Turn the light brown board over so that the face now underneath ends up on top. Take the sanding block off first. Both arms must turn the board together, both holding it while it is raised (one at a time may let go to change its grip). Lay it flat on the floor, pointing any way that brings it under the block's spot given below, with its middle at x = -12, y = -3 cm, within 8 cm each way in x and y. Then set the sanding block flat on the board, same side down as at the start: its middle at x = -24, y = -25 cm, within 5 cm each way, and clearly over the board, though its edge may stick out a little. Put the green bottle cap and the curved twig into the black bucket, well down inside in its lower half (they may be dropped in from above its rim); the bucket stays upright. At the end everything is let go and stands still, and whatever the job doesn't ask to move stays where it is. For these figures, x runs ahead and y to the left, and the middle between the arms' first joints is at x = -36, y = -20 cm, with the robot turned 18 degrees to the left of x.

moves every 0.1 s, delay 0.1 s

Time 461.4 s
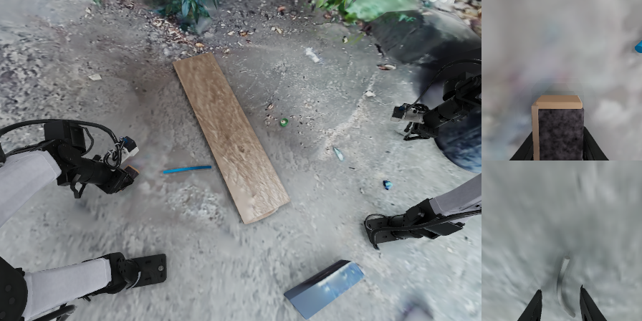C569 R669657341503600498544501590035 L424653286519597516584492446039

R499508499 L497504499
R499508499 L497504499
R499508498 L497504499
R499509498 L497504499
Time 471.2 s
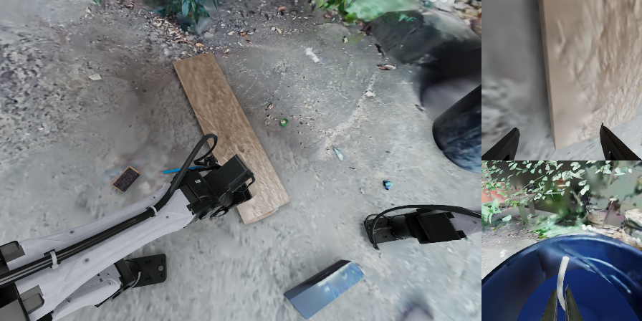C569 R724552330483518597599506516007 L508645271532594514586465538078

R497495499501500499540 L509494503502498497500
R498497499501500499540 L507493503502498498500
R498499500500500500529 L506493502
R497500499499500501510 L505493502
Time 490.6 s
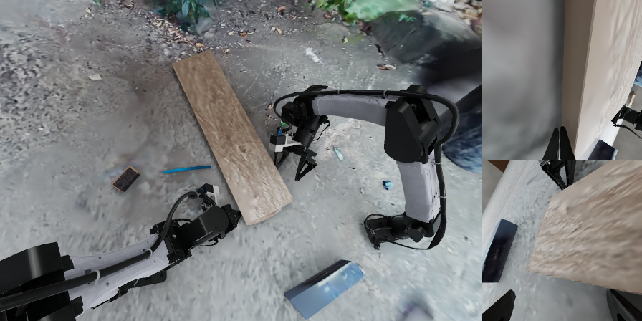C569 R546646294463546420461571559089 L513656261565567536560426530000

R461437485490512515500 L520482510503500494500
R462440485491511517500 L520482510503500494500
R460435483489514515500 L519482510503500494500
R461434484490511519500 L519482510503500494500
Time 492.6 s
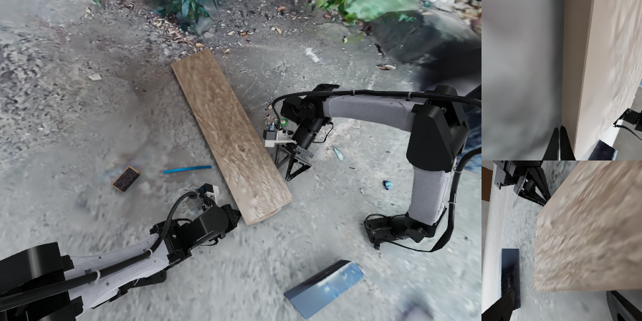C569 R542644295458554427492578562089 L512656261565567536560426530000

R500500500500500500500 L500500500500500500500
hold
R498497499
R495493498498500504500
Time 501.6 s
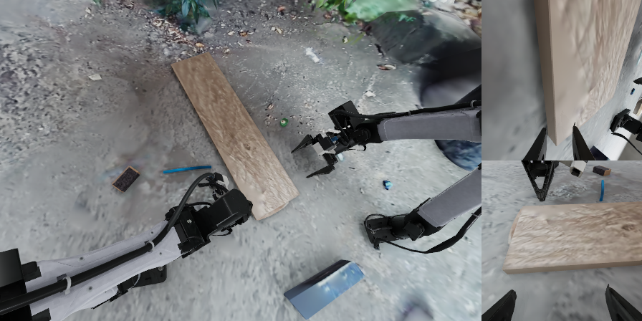C569 R559644302419542460458503591087 L517649266557575533567434535023

L494501493503499494477
L493501491503499494495
L492502490503499495500
L493502490503499494500
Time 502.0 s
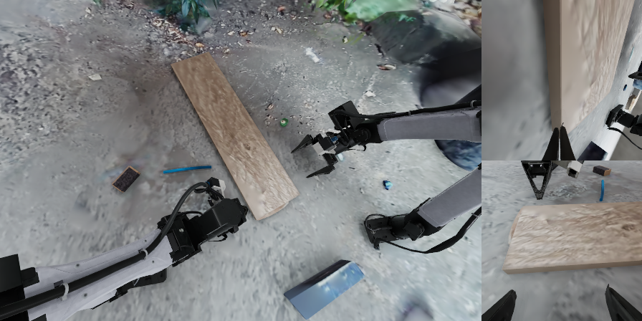C569 R559644302419542460458504591087 L516649263563569536561428532000

L493502493502499495500
L493503496
L495501498
L497499498
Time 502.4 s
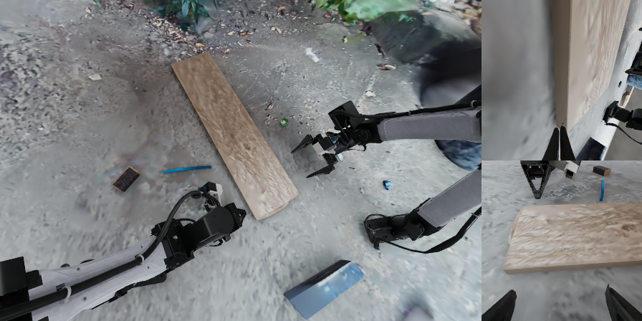C569 R559644302419542460458504591087 L515650261565566537558425531000

L498499499
L498499499
L498500499
hold
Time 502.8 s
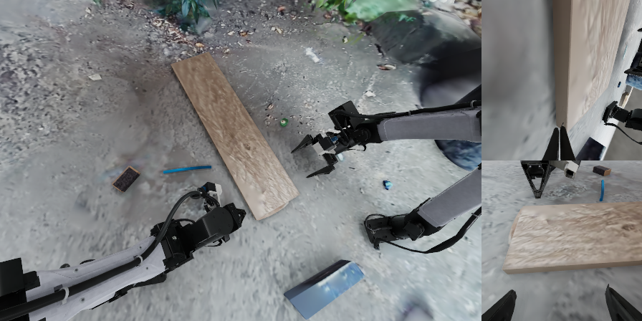C569 R559644302419542460458504591087 L515650261565565538558424531000

hold
hold
hold
R496514498 L503507502
R493527497 L505513504
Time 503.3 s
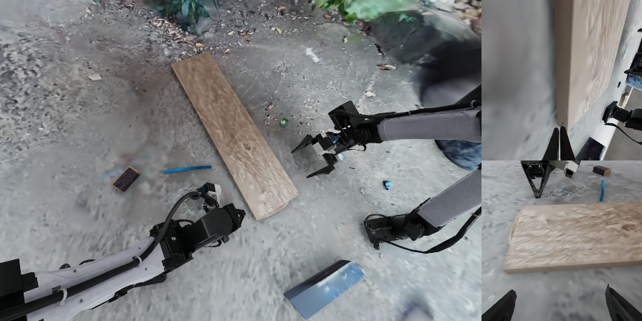C569 R559644303418542461458502591087 L515649261566565538557424531000

R495529494497501498500 L502517502
R498534488492501496500 L500521501498500505500
R496531487493500496500 L502518502499500503500
R493529486494499496500 L504517504499500503500
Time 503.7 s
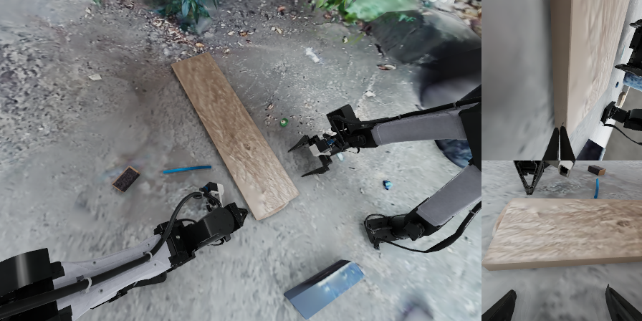C569 R557650304416541464460497592087 L517652262567563539556423530000

R492526484494499496500 L504516504499500503500
R491520484495499496500 L506512505
R491516484494499495500 L508508506
R492514484494499494500 L510505507
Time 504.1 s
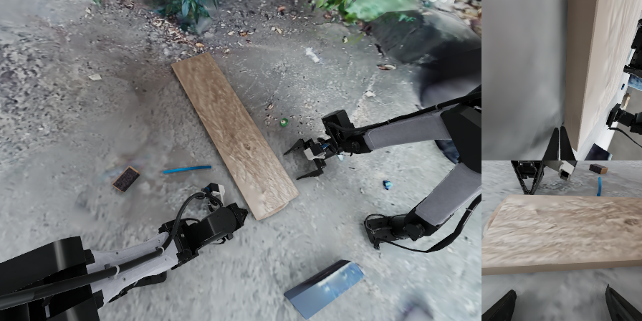C569 R554653303416540464459497591087 L517656263566565538557424531000

R493513486495500495500 L511503507
R493511487496500495500 L510503507
R494509488496500495500 L509502506
R494507488496500496500 L509502506
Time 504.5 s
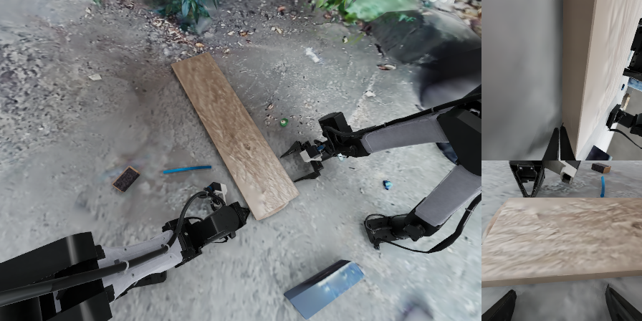C569 R552653300417541462459501591087 L519656263566565538557424531000

R494505490498500497500 L509502507
R495505491498500497500 L508502506
R496505492498499497500 L507502506
R496505492499499497500 L507502506
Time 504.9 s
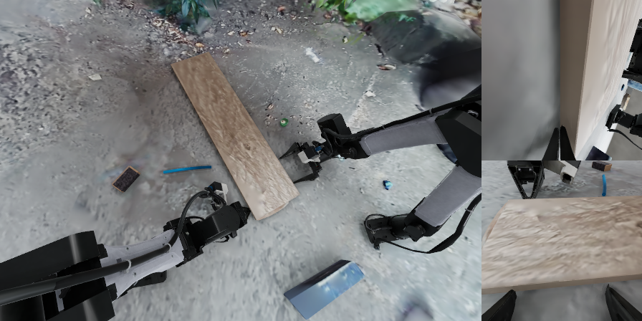C569 R551654300417541463460502592087 L519656264566565538557424531000

R496504492 L507502506
R496504492 L507502505
R496504492 L508502505
R496504492 L508502505
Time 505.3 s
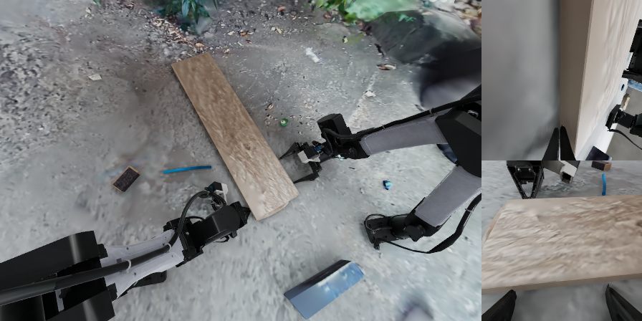C569 R551654300417541463460503592087 L519656264566565538557424531000

R496504492 L507502505
R496504492 L507502505
R496504493 L508502505
R496504492 L508501505
R496504492 L508501505
R496504492 L508501505
R494504490 L505503503
R493504488500497498500 L503505502
R492503486499496499500 L504505503
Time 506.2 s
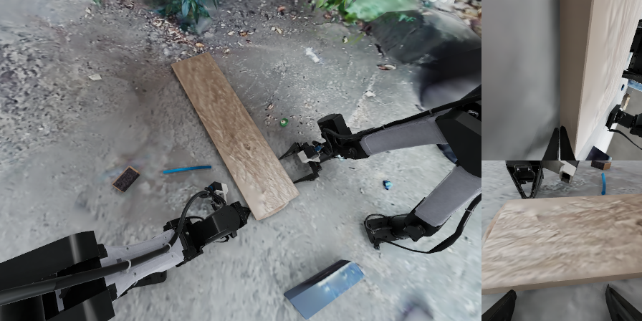C569 R551654300417541463461503592087 L519656264566565538557424531000

R491501484499495499500 L504504503500500500500
R491498484494496497500 L504500503501500500514
R491495484489496495500 L504497503501500499509
R490492484485496495500 L504493504501500498515
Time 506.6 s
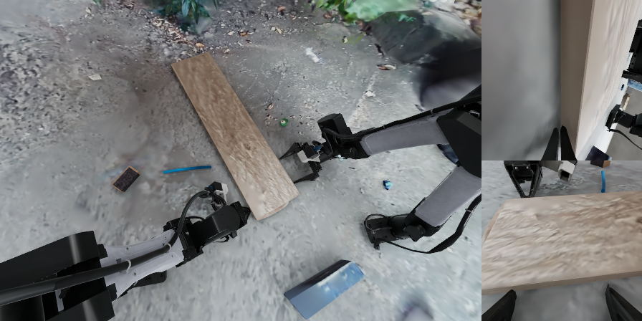C569 R552654300418543463462507592087 L520655264566564538556423531007

R487489482482495496500 L503492504501500499510
R487489481481496496500 L503490503501500498517
R487489481481495496500 L503489502502500498513
R487489481481495496500 L503489502502500498517
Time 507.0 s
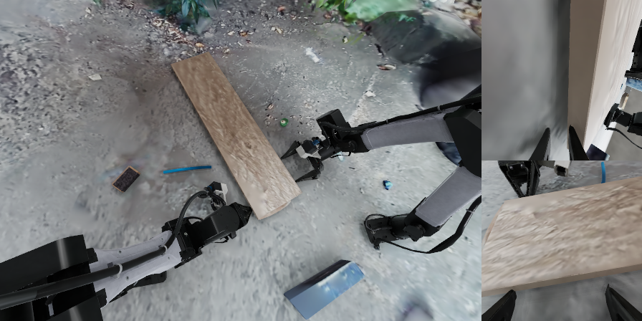C569 R552653301420545459464518591087 L519654263566564538556423531018

R486489481482495497500 L502488503502500498513
R486489480481495498500 L502488504502500498516
R485489480481495498500 L502487503502500498512
R485489479481494498500 L502487503502500498516
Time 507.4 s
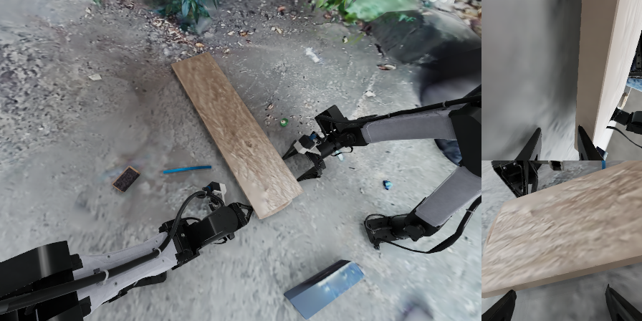C569 R553651301424547455468532589087 L518653263566564538556423531035

R485489479481494499500 L502486503502500497512
R484489480481494499500 L502486503502500497516
R484489479481494500500 L503486502502500497512
R484489480482494500500 L503485502502500497516
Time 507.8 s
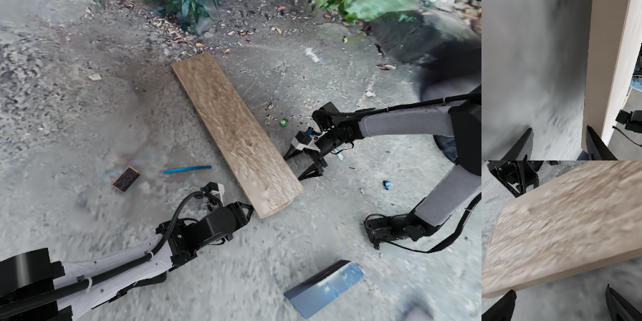C569 R553650300428548450471545585087 L517651262566565538557424531052

R484489480482494500500 L503485503502500497512
R481488480486489503500 L504486503503500497508
R477486480490484506500 L505488504503500497500
R474487481494480510500 L506489504503500497500
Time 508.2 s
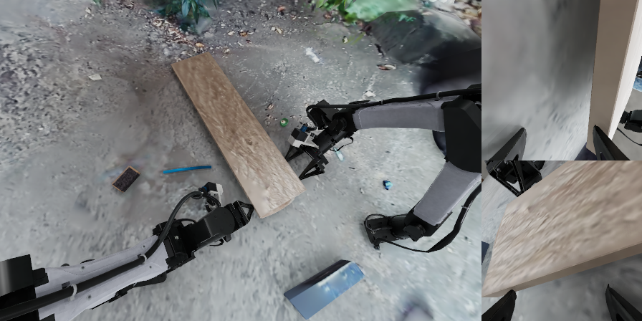C569 R553649300434548442473557578087 L516650262565565538557424532064

R472487481496479513500 L506489504503500496500
R471488482497480516500 L506489504503500496500
R470488482497480517500 L506489504503500497500
R469488482497481517500 L506489504503500497500
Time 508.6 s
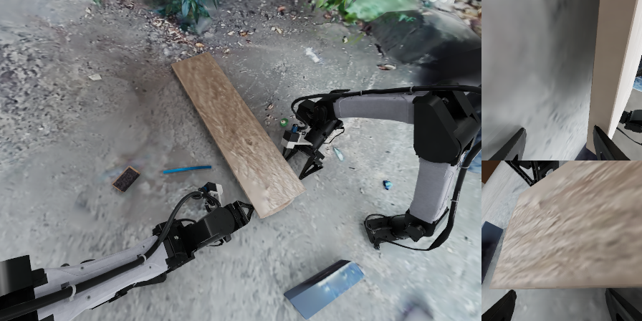C569 R551649298451547427456559568087 L516650262565565538557424532064

R469489482496482517500 L506489505503500496500
R473485486497488518500 L507489505503501496495
R476481489498494519500 L508489505503501497495
R473474490501496522500 L511491506503501496484
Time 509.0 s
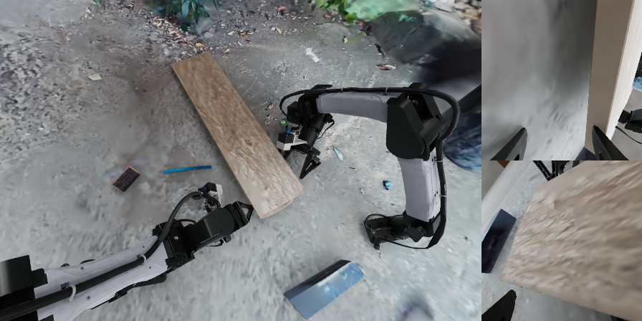C569 R550648297461544419445559559088 L516650261565566538558425532059

R470466491500499522500 L513492507503501496487
R470466491499500520500 L514495509503500496481
R470466491499501519500 L515494510503499495487
R471466491499501518500 L516492511503499495481
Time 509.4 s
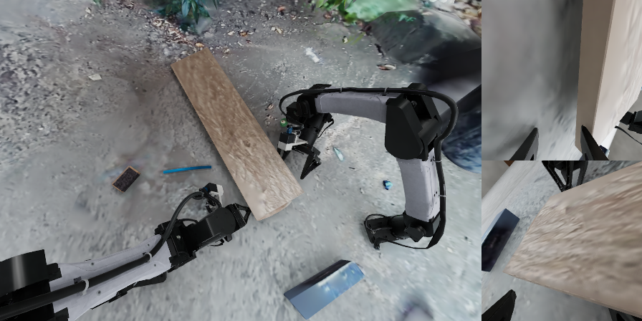C569 R549646296461542418442557558088 L516653261565566537558425532036

R471466492500501517500 L516491512503499495487
R470465491500501517500 L517492512503499495483
R471465492501501516500 L519490512504500494489
R474466493499503509500 L516491510503500495487
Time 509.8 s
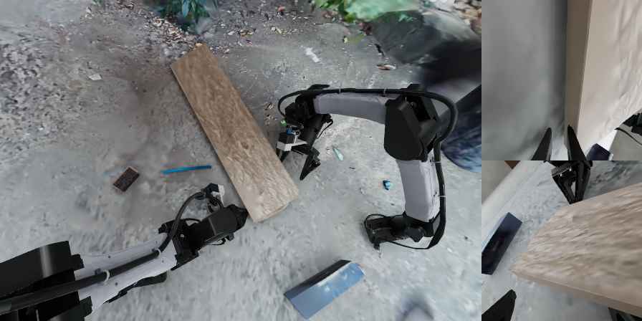C569 R547644294460540417440557556088 L517655262565566537558425532007

R477468495497505502500 L513491509503500496493
R473463493494508497500 L510492507502500497500
R470457492492511494500 L509491507502500497500
R466453490491515494500 L509491507502500497500
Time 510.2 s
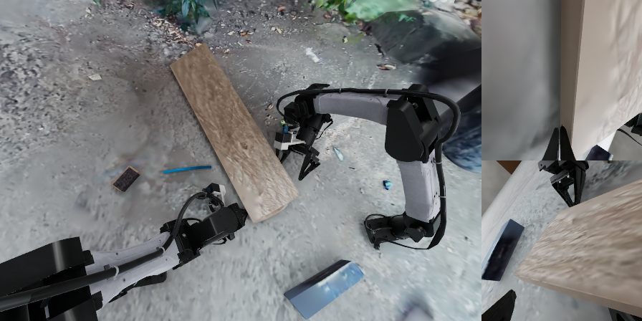C569 R546643294461541418450566556088 L518655262565566538558425531000

R463451489491517494500 L508491506502500497500
R463451486490520495500 L508491506502500497500
R463452485489522495500 L508491506502500497500
R465455483487524494500 L507491506502500497500
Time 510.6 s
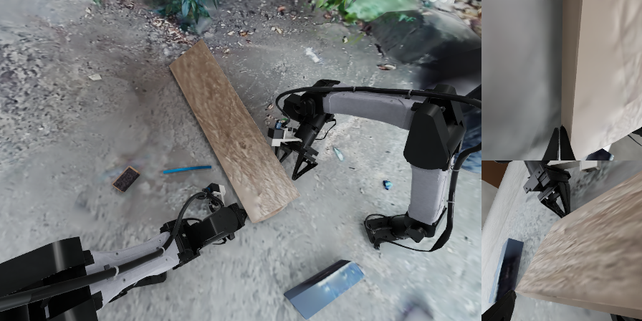C569 R541638293455548425471572563088 L518656262565566538558425532000

R468456482486524493500 L507491505502500497500
R472461482485524492489 L507490505502500496500
R476467483486523491489 L506490505502500496500
R481474483488523490488 L506491505502500496500
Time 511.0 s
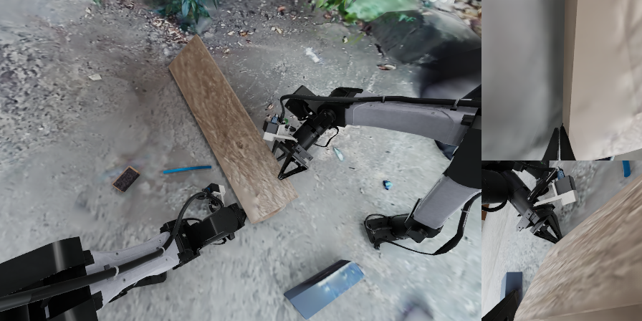C569 R533632293440551439495574567080 L517656262565566538558425532000

R485479484490522489492 L505491504502500497500
R486481484492522489490 L505491504502500497500
R485482484494522491493 L504491504502500497500
R485483484497522493490 L504491504502500497500
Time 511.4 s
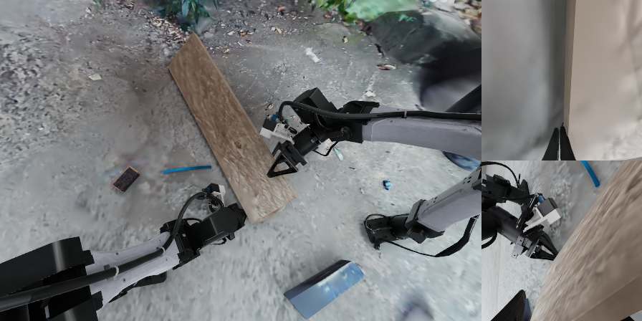C569 R529631294432558456522574563067 L517656262565567537559425532000

R485484485498521493493 L503491503502500497500
R486485486500521494491 L503491503502500497500
R485486488502521495493 L502491503502500497500
R486487488504521496491 L502491503502500497500
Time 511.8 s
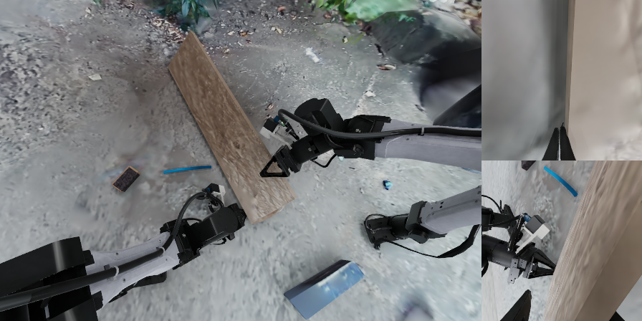C569 R527631293430568479549567555054 L517656262565567537559425532000

R486487489506521497494 L501491502502500497500
R487487490507521497492 L501492502502500497500
R487488492508522497494 L501492502502500497500
R488487493510520498490 L501492502502500497500
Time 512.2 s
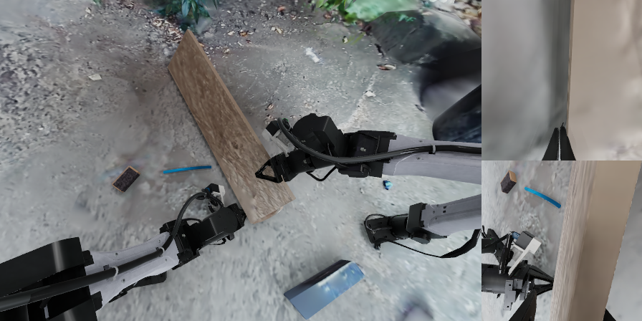C569 R526631292434575502567558547044 L517656262565567537559425532000

R488486494513519499492 L501492502502500497500
R485484492516514498486 L501492502502500497500
R483483492518510497490 L501493503502500497500
R477480492518506493469 L502493503
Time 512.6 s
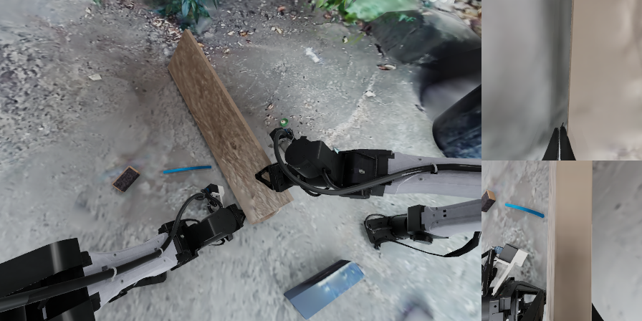C569 R526631291443579524579545541028 L516656261565566537559425531000

R473484491517502488473 L502493503
R476492496518502483480 L501494503
R477495499517502485480 L501495503
R480496501516502488480 L501495503
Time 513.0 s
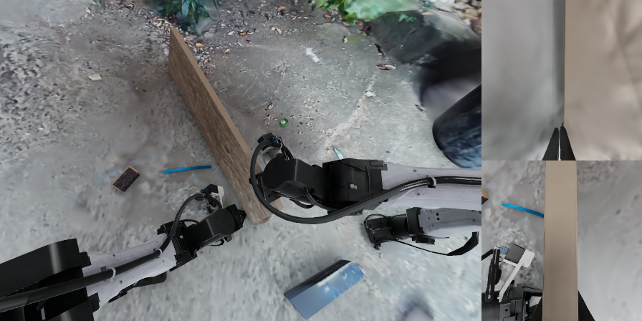C569 R519627285456584533585527545021 L516656261566566537558425531000

R482498502514501490490 L501495503
R484499502513501492490 L501495503
R485499503513501493490 L501495503
R485500503513501493490
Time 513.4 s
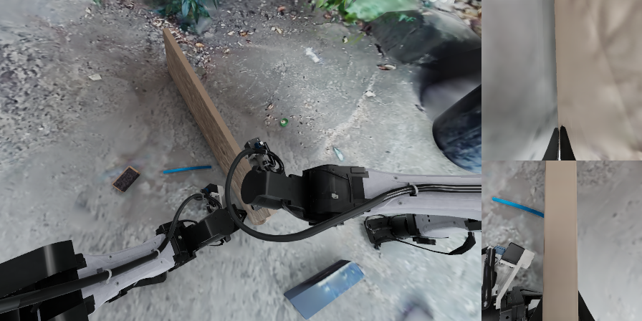C569 R516626284465586538587515547021 L517654262567564538556423530000

R484500502513501493490 L499502500
R484500503512501494490 L499502500
R487500504511501497490 L498503500
R489500505510501499490 L499503500
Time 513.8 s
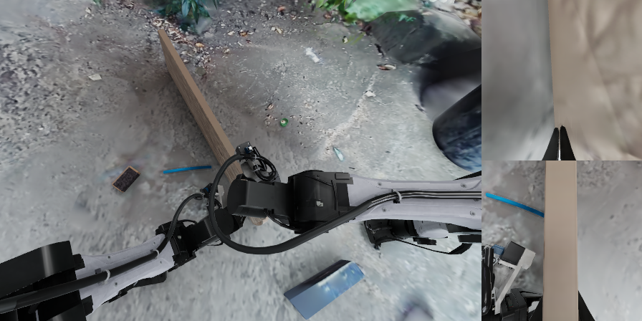C569 R514626283471586541588507548021 L517654262567563539556423530000

R490500506509501500490 L499503500
R490500506509501500490 L499503500
R490500506509501500490 L499502500
R490500506509501500490 L499502500
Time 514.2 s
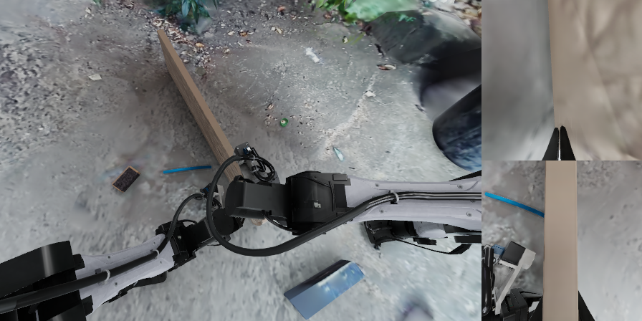C569 R514626282472586542588505548021 L517654262567563539556423530000

R492500506508501501490 L499502500
R493500507508501501490 L499502500
R493501507508501501490 L499502500
R494501507508501501490 L499502500
R494501507508501501490 L499502500
R494501507508501501490 L499502500
R494501507508501501490
R494500507508501501490 L499502500
R494501507508501501490
R494501507508501501490
R494501507508501501490
R494501507508501501490 L491495497500500501514
R494501507508501501490 L483489494500500500507
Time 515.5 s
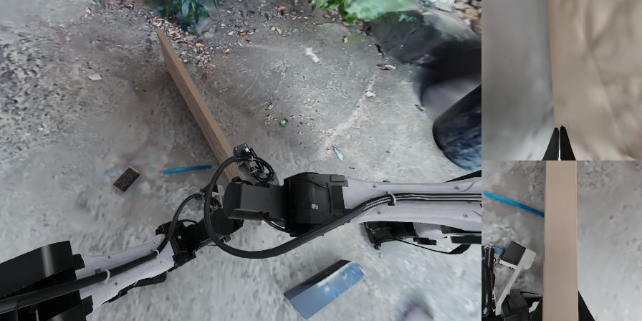C569 R514626282472586542588504548021 L516654262566564539556423530004

R494501507508501501490 L472484500500500502508
R494501507507501501490 L464487505499500506500
R494501507507501501490 L460493507498501509500
R494500507507501501490 L465494508498504509509
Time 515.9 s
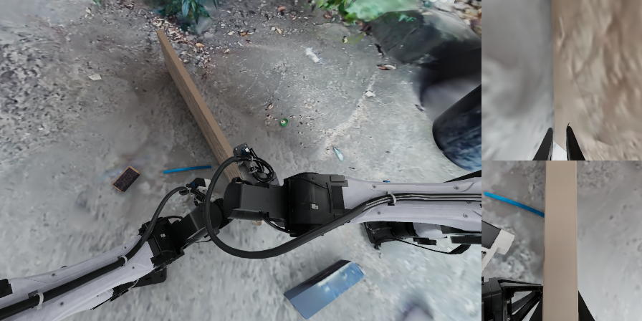C569 R514626282472586542588504548021 L504648267559568544559427534012

R494500507507501501490 L469492509498505508509
R494501507507501501490 L474489512499506507500
R494500507507501501490 L488485507500507502500
R494500507507501501490 L490483510501508502509
